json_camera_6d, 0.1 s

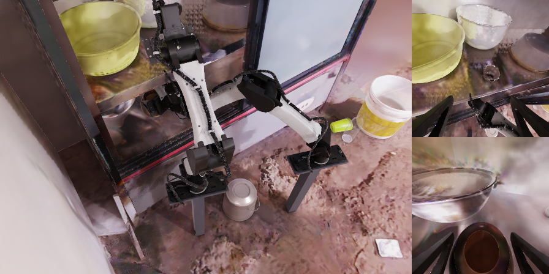R -216 -165 1221, -76 -31 57, 61 -64 46, 94. L -106 -274 892, -18 -36 92, 94 -34 6, 94. Camera 1423, 0 -59 -81
{"right": {"position": [-0.216, -0.165, 1.221], "rotation": [-0.226, -0.698, -0.679, 0.615, -0.643, 0.457], "gripper": 0.094}, "left": {"position": [-0.106, -0.274, 0.892], "rotation": [-0.286, -0.872, -0.397, 0.940, -0.335, 0.059], "gripper": 0.094}}

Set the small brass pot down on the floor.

{"right": {"position": [-0.215, -0.166, 1.220], "rotation": [-0.227, -0.697, -0.680, 0.616, -0.644, 0.454], "gripper": 0.094}, "left": {"position": [-0.106, -0.275, 0.890], "rotation": [-0.279, -0.868, -0.410, 0.941, -0.332, 0.061], "gripper": 0.094}}
